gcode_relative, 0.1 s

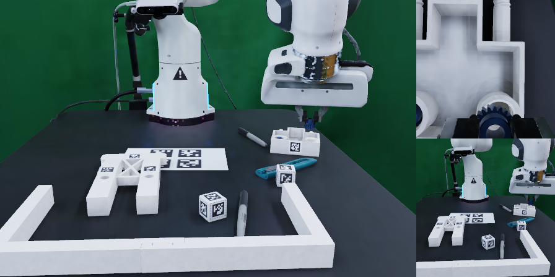R 298 259 83, -35 13 -93, 30 95 1, 14. Camera 1059 -27 279, -95 9 -30, 10 100 1

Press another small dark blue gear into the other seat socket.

G91 G1 X0.0 Y0.0 Z-1.3 A0.0 B0.0 C0.0 S9.1
